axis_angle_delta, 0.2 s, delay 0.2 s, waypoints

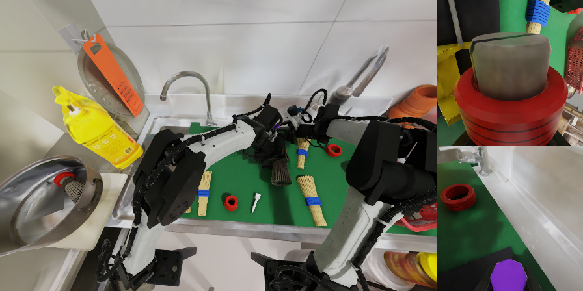R 512 -216 61, 44 80 -41, 87 -49 0, 26. L 343 -198 75, -7 -69 -72, -8 -71 70, 53. Camera 78 -2 556, 55 7 -83, 7 -100 -3

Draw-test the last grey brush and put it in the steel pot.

right position: -0.1 0.0 0.0; rotation: 0.23 -0.90 0.38 0.2; gripper: 0.0
left position: 0.0 0.0 -2.8; rotation: 0.42 0.82 -0.39 0.8; gripper: 1.2
